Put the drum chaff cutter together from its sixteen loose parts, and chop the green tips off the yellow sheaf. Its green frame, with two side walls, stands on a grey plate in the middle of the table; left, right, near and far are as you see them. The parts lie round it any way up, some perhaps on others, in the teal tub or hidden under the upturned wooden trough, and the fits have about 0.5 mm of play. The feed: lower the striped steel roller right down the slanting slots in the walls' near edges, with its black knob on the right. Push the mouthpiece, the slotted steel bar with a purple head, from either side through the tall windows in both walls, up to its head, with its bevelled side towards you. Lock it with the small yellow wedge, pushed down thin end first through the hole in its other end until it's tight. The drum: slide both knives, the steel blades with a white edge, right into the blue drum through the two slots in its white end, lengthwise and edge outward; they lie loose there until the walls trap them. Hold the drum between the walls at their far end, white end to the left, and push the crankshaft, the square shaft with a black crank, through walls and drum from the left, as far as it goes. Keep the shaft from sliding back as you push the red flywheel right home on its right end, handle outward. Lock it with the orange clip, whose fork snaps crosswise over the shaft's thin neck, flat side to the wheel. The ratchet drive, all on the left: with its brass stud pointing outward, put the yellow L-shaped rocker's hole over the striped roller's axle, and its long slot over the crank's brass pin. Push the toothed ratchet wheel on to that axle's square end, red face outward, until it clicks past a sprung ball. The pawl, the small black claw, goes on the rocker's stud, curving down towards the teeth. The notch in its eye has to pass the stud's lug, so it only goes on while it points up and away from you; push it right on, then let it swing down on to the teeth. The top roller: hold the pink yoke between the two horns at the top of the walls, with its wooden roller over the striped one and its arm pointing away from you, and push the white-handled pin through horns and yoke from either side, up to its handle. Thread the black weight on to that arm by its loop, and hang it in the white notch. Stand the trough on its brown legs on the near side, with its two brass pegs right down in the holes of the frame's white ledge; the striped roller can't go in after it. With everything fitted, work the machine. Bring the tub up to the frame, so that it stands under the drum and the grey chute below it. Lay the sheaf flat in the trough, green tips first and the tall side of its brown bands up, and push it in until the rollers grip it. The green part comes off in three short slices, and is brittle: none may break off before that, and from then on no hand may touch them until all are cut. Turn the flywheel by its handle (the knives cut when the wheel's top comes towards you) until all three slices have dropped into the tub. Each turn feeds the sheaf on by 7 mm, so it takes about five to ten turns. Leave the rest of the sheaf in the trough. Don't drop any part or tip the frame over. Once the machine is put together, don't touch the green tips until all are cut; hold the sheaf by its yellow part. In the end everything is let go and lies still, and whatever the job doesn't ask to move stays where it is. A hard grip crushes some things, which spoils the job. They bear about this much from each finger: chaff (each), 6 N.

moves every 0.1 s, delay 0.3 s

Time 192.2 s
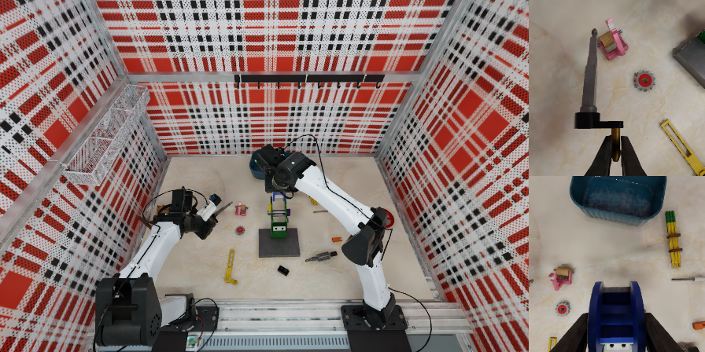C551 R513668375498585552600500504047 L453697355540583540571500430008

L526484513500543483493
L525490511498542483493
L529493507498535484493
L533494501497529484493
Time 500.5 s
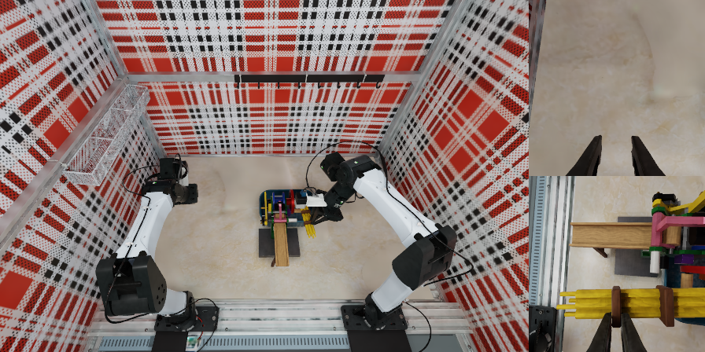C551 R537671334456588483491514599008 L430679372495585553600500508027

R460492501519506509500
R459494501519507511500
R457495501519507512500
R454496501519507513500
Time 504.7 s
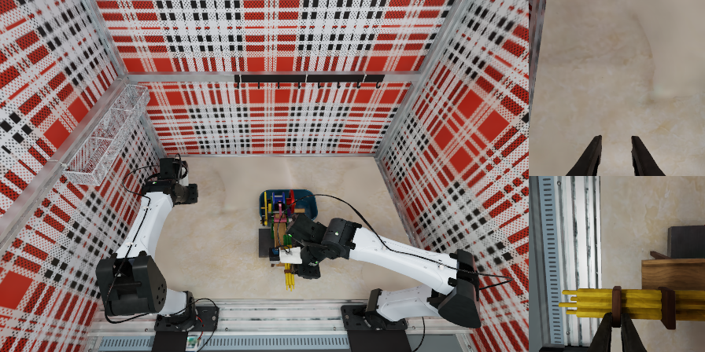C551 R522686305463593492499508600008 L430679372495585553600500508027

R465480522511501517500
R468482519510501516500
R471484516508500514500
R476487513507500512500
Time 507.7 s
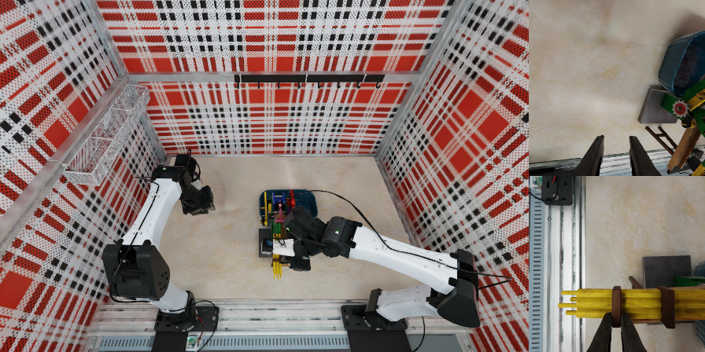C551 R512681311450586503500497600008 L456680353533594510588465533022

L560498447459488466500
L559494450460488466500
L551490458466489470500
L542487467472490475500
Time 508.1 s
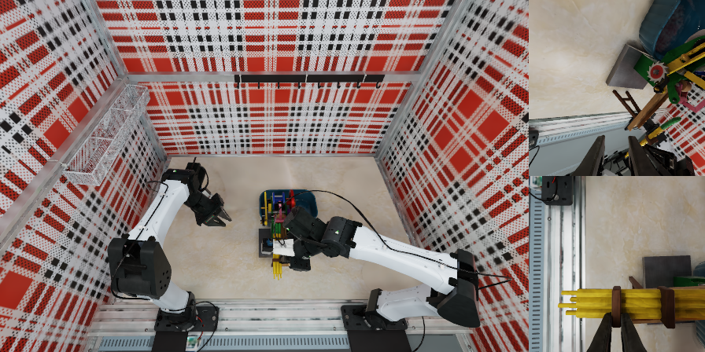C551 R512681311450586503500497600008 L473680340560579488571455554022

L528485481483492482500
L517485490489494488500
L509488494493496493500
L506492493494498495500
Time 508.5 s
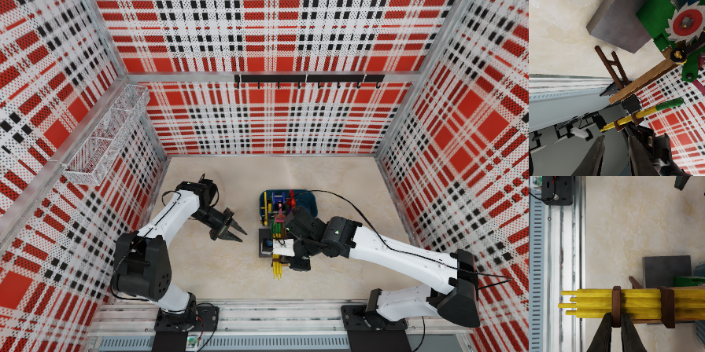C551 R512681311450586502500497600008 L485681330577558475555458572022

L504494492494499496500
L504494491494500497500
L503495491495500498500
L502497492496500499500
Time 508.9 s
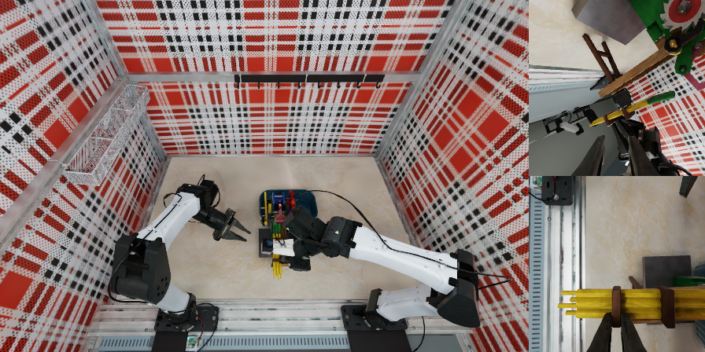C551 R512681311450586502500497600008 L487679331581554476551457574022

L500498494497500499500
L500500497
hold
hold
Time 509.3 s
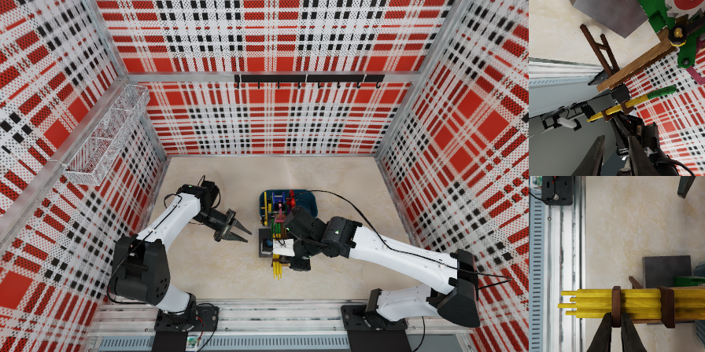C551 R512681311450586502500497600008 L487678329582552475550458576022

hold
hold
hold
hold
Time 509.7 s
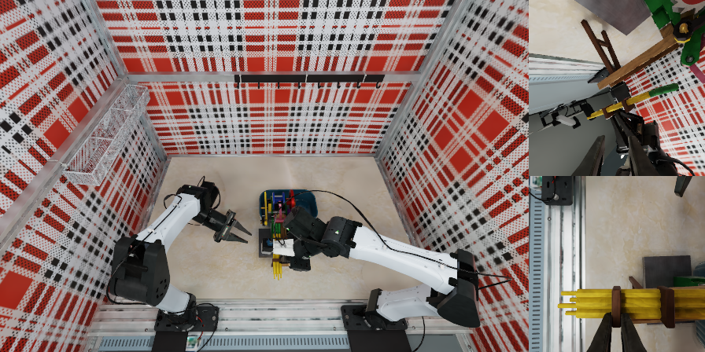C551 R512681311450586502500497600008 L487677328582551474550459576022

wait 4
R506505500498499501500
R511509499496497502500
R512509499496497502500
R508505499497496504500
R503503499498495505500
R503504499498495504500
R501503500499495504500
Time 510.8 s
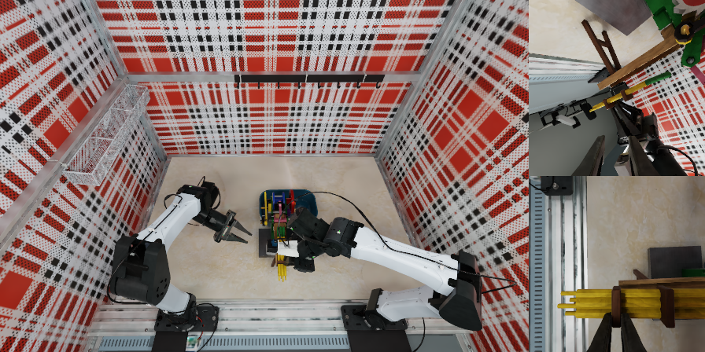C551 R517685311451587498500502600008 L487678328582551474550459576022

R499502502500496504500
R498502504500496503500
R497503505501497503500
R496503505501498503500
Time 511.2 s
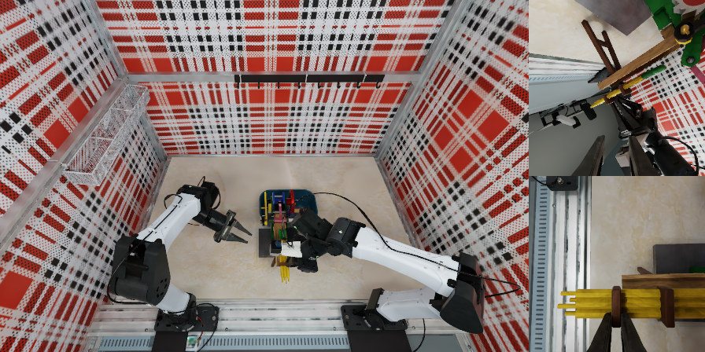C551 R519688311449586494497505600008 L487678328582551474550459576022

R496503503
R497501503
R497500503
R497500502
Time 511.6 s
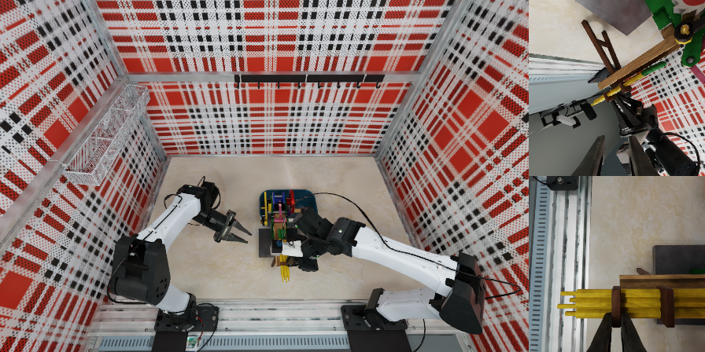C551 R518689311448585494497505600008 L487678328582551474550459576022

R497500502
R498501501
hold
hold
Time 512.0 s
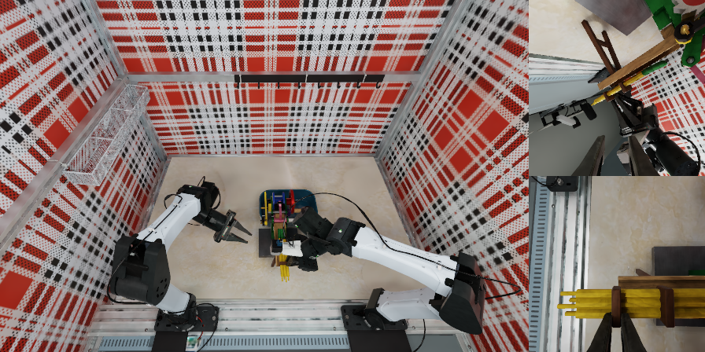C551 R518688312447585494496504600008 L487678328582551474550459576022

hold
hold
hold
hold
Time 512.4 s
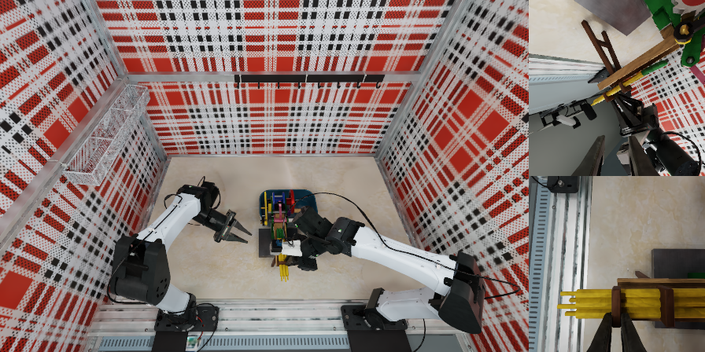C551 R518689312447584494495504600008 L487678329582551474550459576022

R500502500501500498500
R499503501501500496500
R500505503502501496500
R501505506502501497500
R501503508503502498500
R500502507503501498500
R500502508503501498500
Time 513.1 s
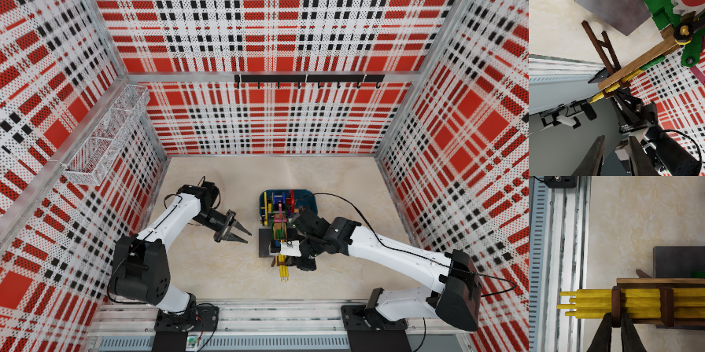C551 R518691312449586493495505600008 L487678329582551474550459576022

R500502510503501499500
R500500511503501500500
R500501512
R500501512
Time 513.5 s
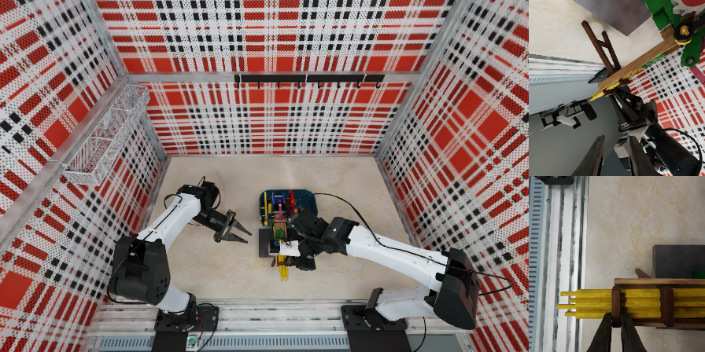C551 R517692313450586493495505600008 L487678329582551474550459576022

R500500511
R501500511
R500500500500500500500
R500500500
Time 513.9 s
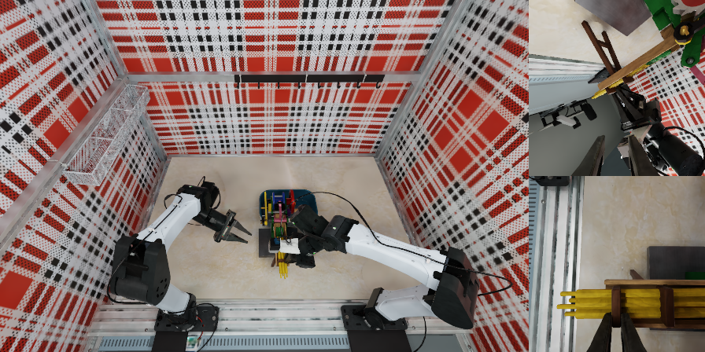C551 R517692316448585494495504600008 L487678329582551474550459576022

hold
hold
R501500501500501498500
R501500503499503497500
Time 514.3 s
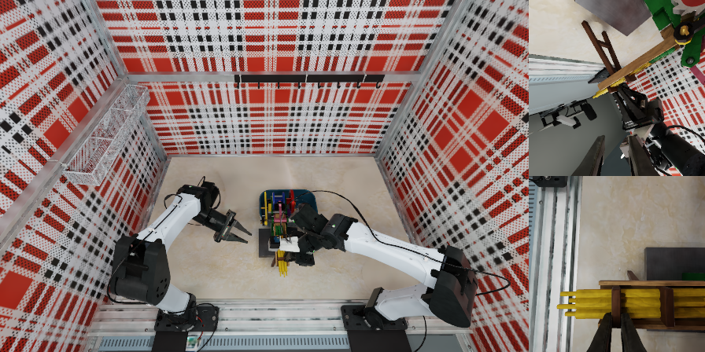C551 R517692316448585494495504600008 L487678329582551474550459576022

R501500506499503497500
R502500509499503496500
R502500511499503497500
R502500513500502497500
R502501511501502497500
R502501507501501497500
R500500500500500500500
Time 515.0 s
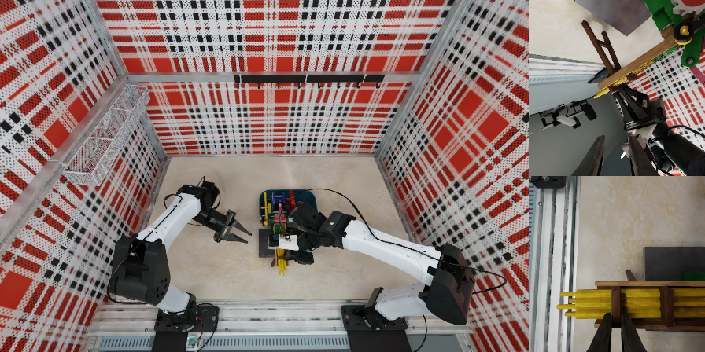C551 R517691318449586494497505600008 L487678329582551474550459576022

hold
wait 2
R500500500500500500514
R500500500500500500506
R501499500
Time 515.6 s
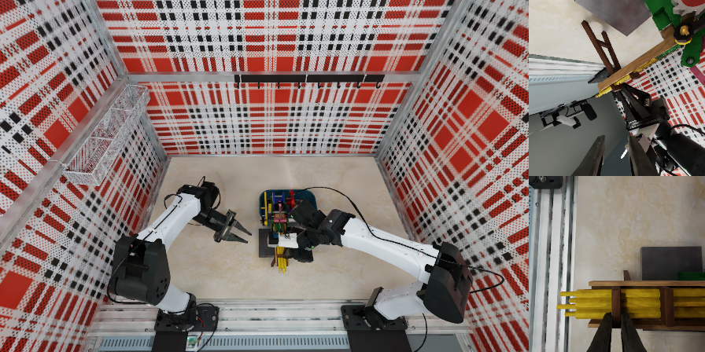C551 R517691319449586494497505600008 L487678329582551474550459576022

R502498500
R502498499
R501498499
R501498499
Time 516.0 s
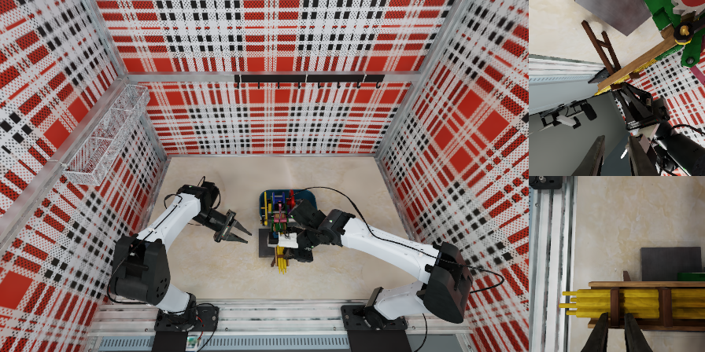C551 R516691319449586494497505600014 L487678329582551474550459576022

R501498499
R501498499
R501498499
R501498499
R500498500
R500498500
R499497500
R499497501
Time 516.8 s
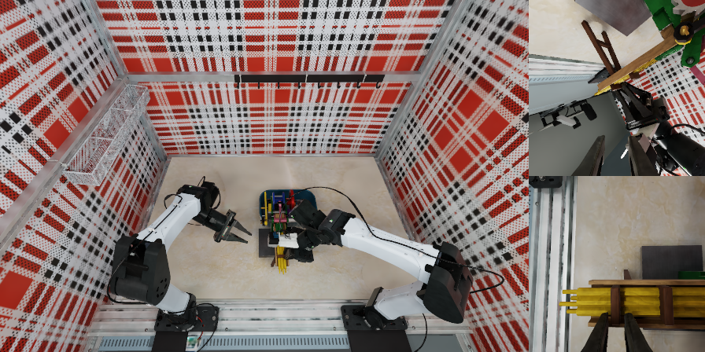C551 R517692319449586493497506600014 L487678329582551474550459576022

R499497501
R499497501
R499497501
R499497501
R499498501
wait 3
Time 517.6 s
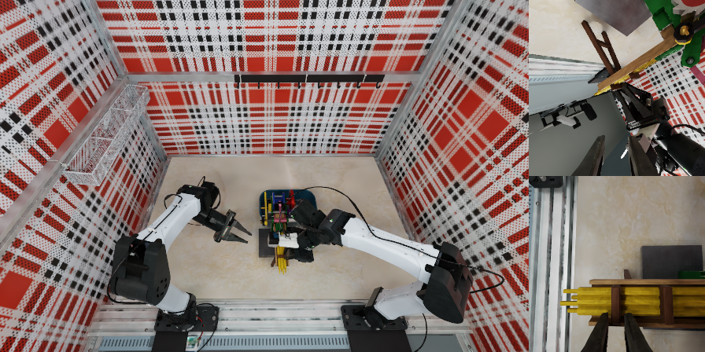C551 R517691319449586493497506600014 L487678329582551474550459576022

R499500501
R498501502
R498501505
R498501508
R498502507
R498504508
R498507507
R499507507
R499507508
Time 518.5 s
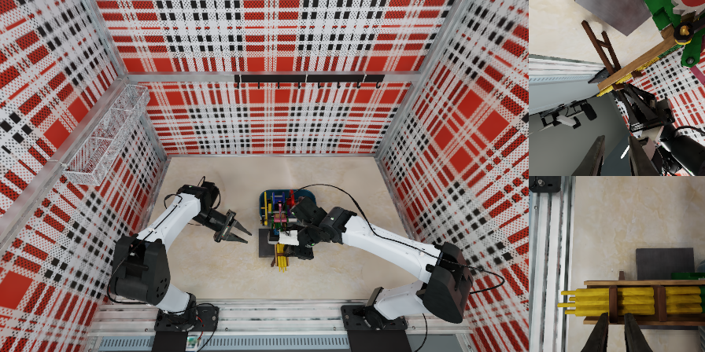C551 R516690321448585495497504600014 L487678329582551474550459576022

R500508508
R500508507498500497500
R500508506498499497500
R500508507498499498500
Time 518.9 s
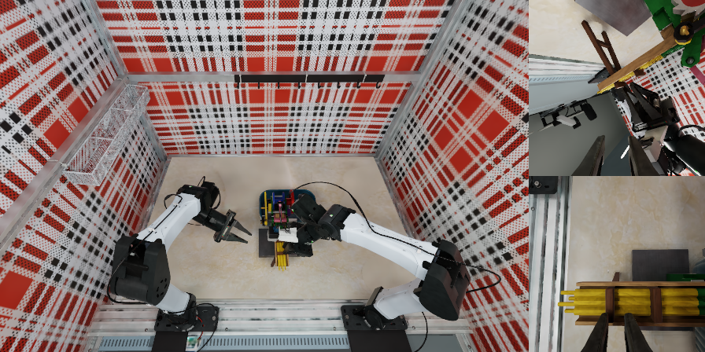C551 R516689324447585495497504600014 L487678329582551474550459576022

R501508506498500498500
R501508506498500498500
R500507506498499498500
R499507506498499498500
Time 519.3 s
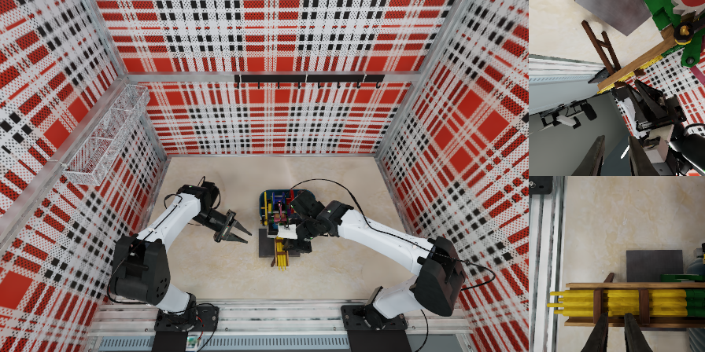C551 R516690326447585495497504600014 L487678329582551474550459576022

R500508505498499498500
R501509503497500497500
R501508502497500497500
R500508501497500498500
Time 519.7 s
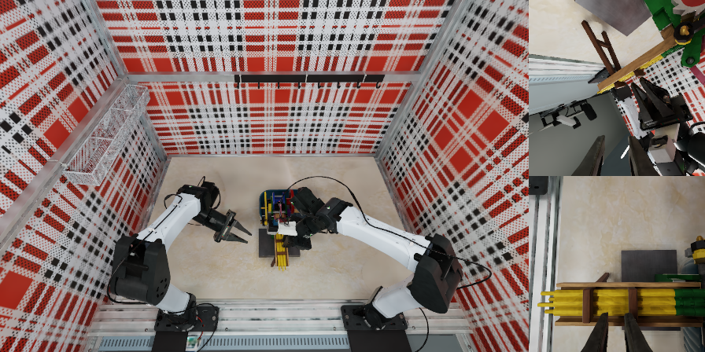C551 R516689329447585496497503600014 L487678329582551474550459576022

R501508499498500498500
R501509499498500498500
R501509498498500498500
R501509499498500498500
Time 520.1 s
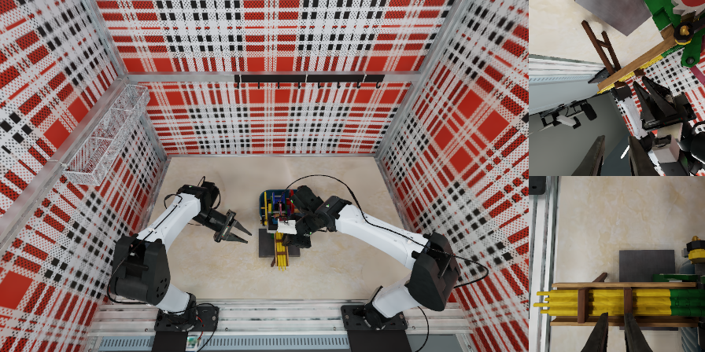C551 R516689329447585495497504600014 L487678329582551474550459576022

R501509499498500498500
R501508498
R501508498
R501508498
R502508498498500498500
R502507498498500497500
R503507498498500497500
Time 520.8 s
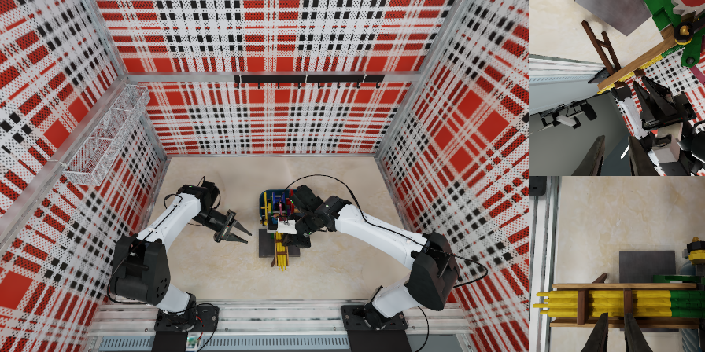C551 R515689330447585495497504600014 L487678329582551474550459576022

R503507498498500497500
R504507498499500497500
R504507498499500497500
R503504498
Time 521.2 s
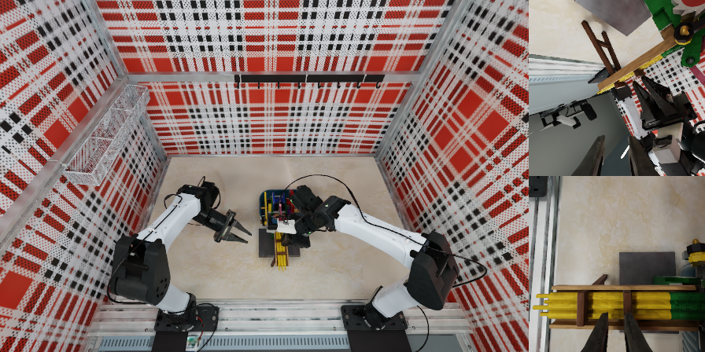C551 R515689330447584495497504600014 L487678329582551474550459576022

R502500499499500498500
R500496494501500499508
R498493489502501499508
R498494483503502498507
R500495480505503497500
R502495482505503498500
R502495489506504499500
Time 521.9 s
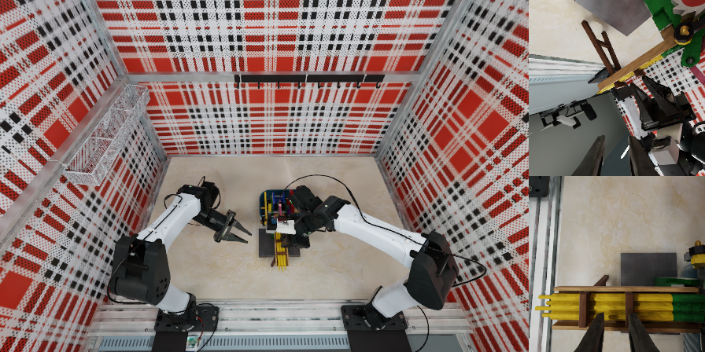C551 R514689328447585494496504600022 L487678329582551474550459576022

R501495493506505500500
R500496495505504500500
R500497498505503501500
R499497501504503502500
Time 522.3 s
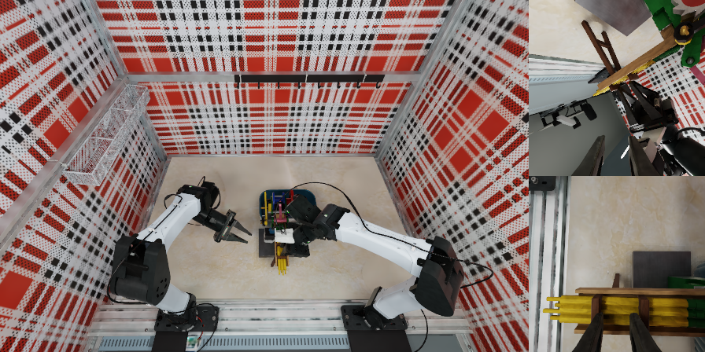C551 R514691321451587496496503600023 L487678329582551474550459576022

R500498502504503503500
R500499502504502502500
R501500501503502501500
R501500501503502500500
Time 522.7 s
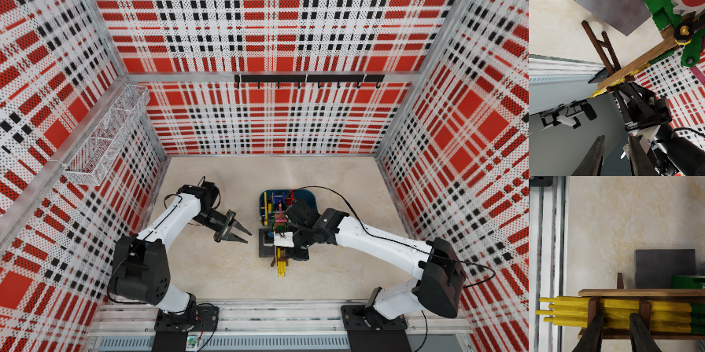C551 R514692321450587497497501600023 L487678329582551474550459576022

R501500501503502500500
R501500501503502500500
R501500501503502500500
R502500501503502500500
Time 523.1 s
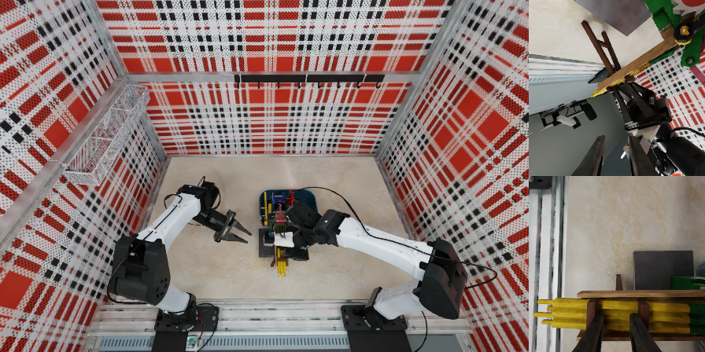C551 R514692321450586498498501600023 L487678329582551474550459576021

hold
hold
hold
hold
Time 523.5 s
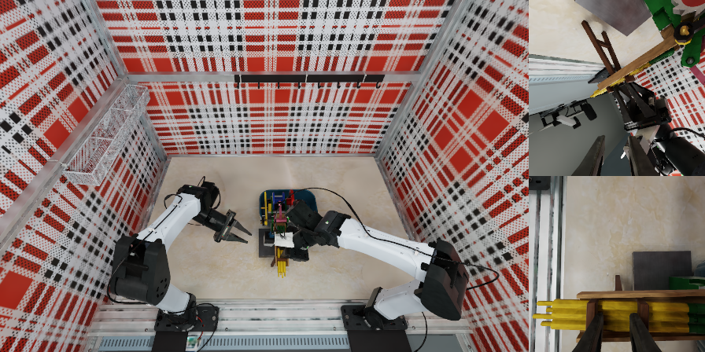C551 R514692321449586500498499600023 L487678329582551474550459576021

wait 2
R501494500
R501489500
R500484500
R499479500
R497480500
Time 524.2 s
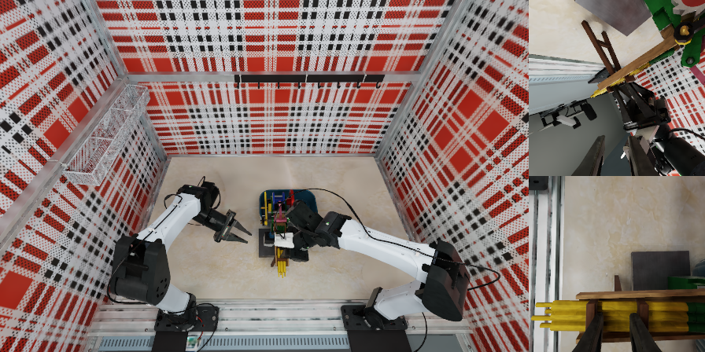C551 R514692321449586501499499600023 L487678329582551474550459576021

R495482500500499503500
R494486500500499504500
R493486500500499504500
R492486501501499505500
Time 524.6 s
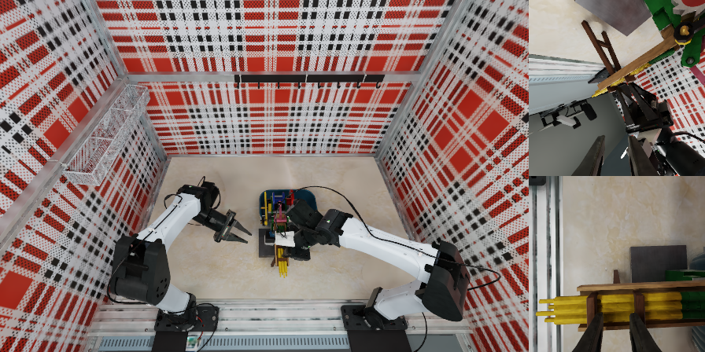C551 R516690321453588501500499600023 L487678329582551474550459576021

R492486501501499505500
R492487501501499505500
R494489500500499504500
R496493498500499503500
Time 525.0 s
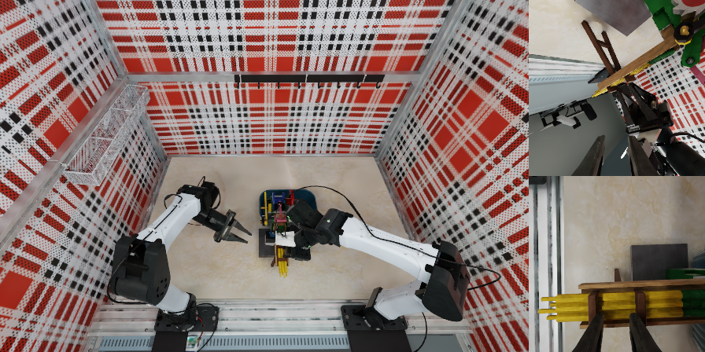C551 R515690321453588501500499600023 L487678329582551474550459576021

R497496498
R499499498
hold
hold
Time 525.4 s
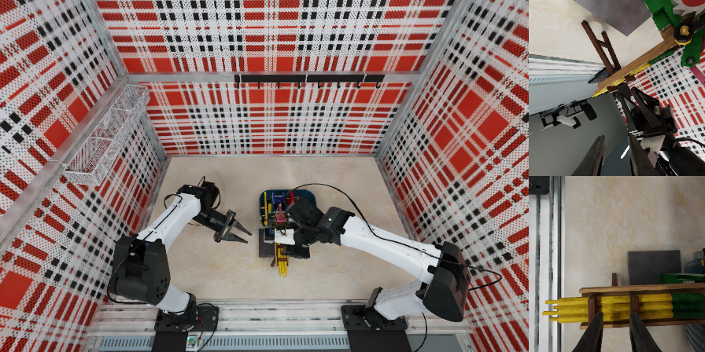C551 R514687322450587502500498600023 L487678329582551474550459576021

hold
hold
R500502497
R501502493
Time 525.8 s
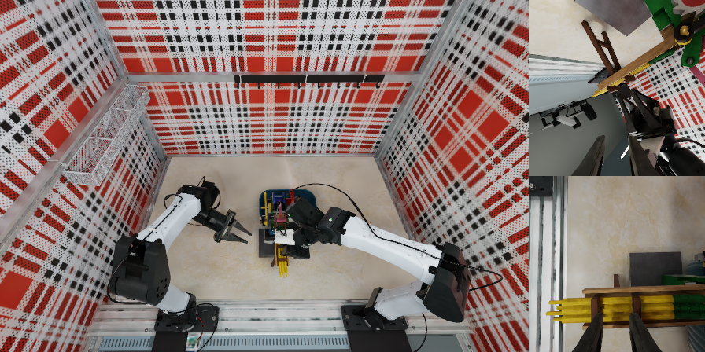C551 R514687321450586501499498600023 L487678329582551474550459576021

R501503487
R503504484
R505507487499501498500
R505512493
R505515498500502497500
R505516499500502497500
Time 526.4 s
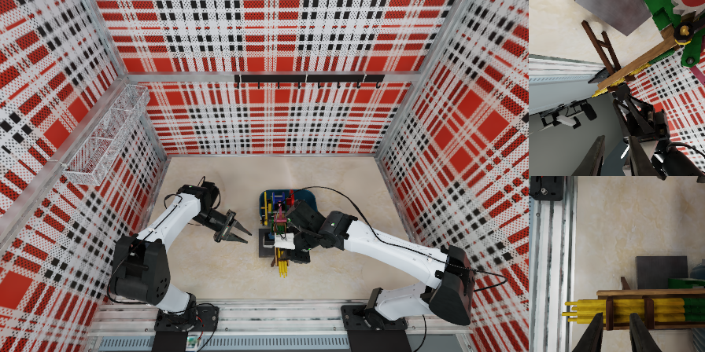C551 R513685316448585500497499600023 L487678329582551474550459576021

R504515501
R503514503
R503513503
R503513503
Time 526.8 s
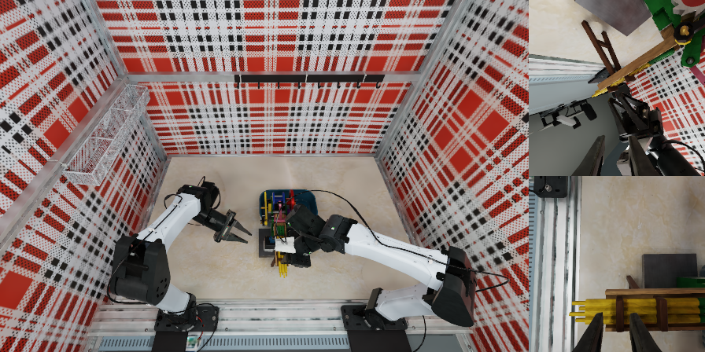C551 R514688315449586499498500600023 L487678329582551474550459576021

R503512503
R503512503
R503510503
R503509503
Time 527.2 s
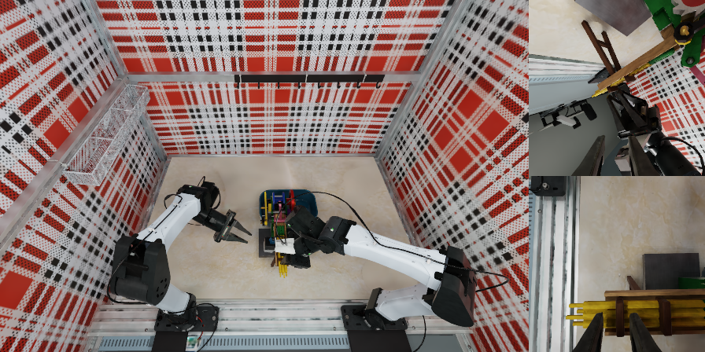C551 R514689315448586499498500600023 L487678329582551474550459576021

R504509502
R504509502
R504509502501501497500
R504507502
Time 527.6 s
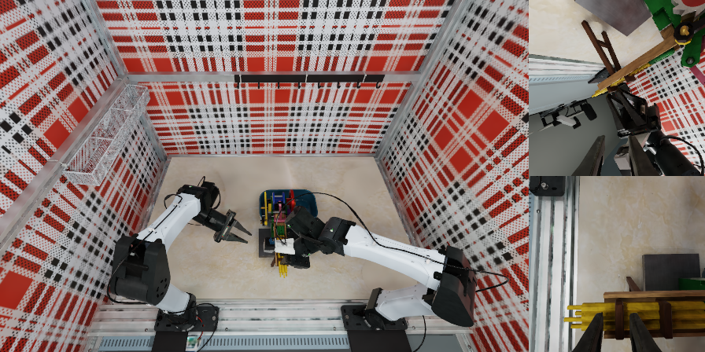C551 R513690315448585499498500600023 L487678329582551474550459576021

R502505502
R502504501
R501502501
hold
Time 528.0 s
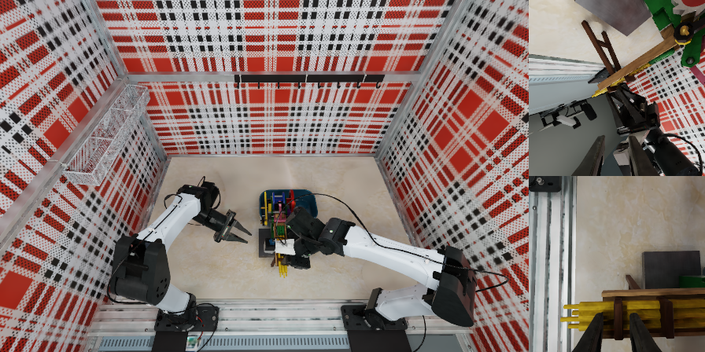C551 R514691316450586500499499600023 L487678329582551474550459576021

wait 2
R500501500500500500495
R500501500500500500495
R500501500500500500492
R500501500500500500492
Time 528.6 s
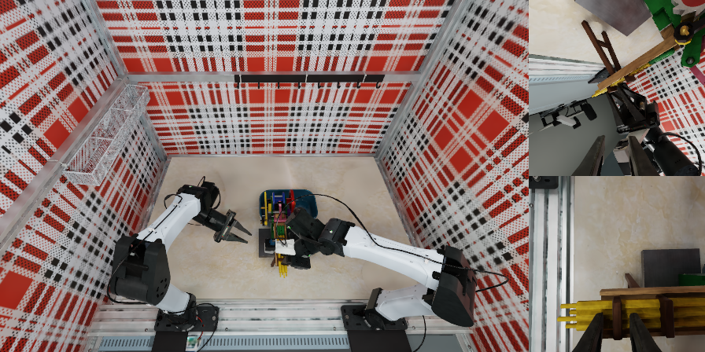C551 R514692316450587501499499600020 L487678329582551474550459576021

R500501500500500500493
R500501500500500500495
R500501500500500500495
R500501499500500500495
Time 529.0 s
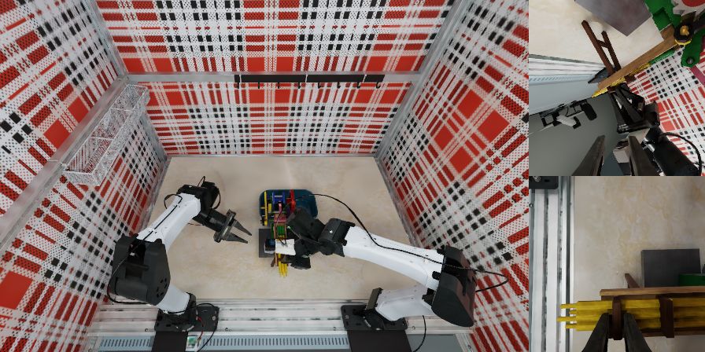C551 R514692316450586501499499600009 L487678329582551474550459576021

R500501499500500500495
R500501499500500500495
R500501499500500500506
hold
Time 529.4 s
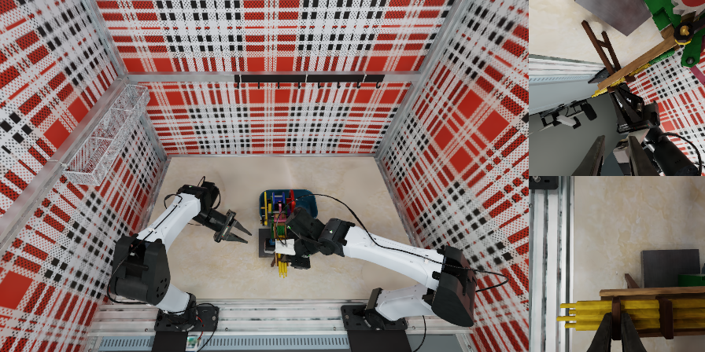C551 R514692316450586501499499600007 L487678329582551474550459576021

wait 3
R501500501
R501500503499499500500
R501499506
R501499507498499500500
R500499509
R500499512
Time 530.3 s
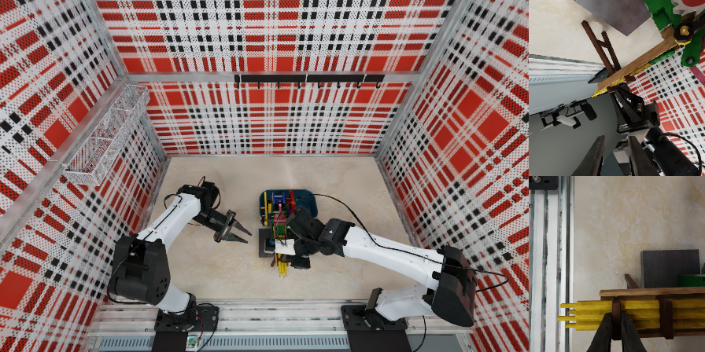C551 R514692316449586501499499600008 L487678329582551474550459576021

R501499511
R502499511
R502499512
R502499511
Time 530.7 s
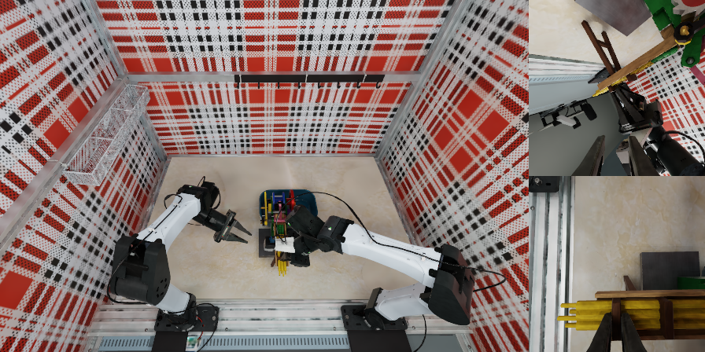C551 R514692318448586499498500600008 L487678329582551474550459576021

R502499510
R502499509
R502499509
R502499508
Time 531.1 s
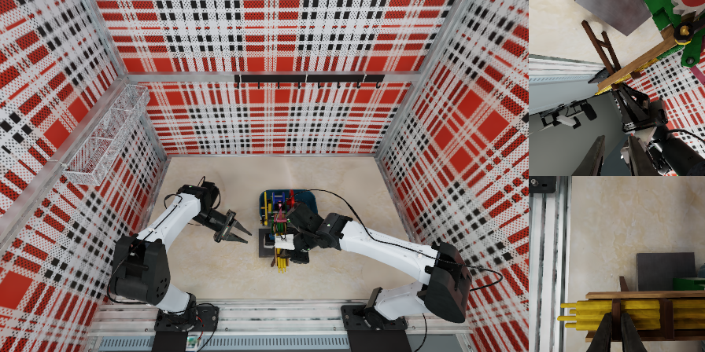C551 R514692319448586499498500600008 L487678329582551474550459576021

R502499506
R502499506
R503499506
R502499506
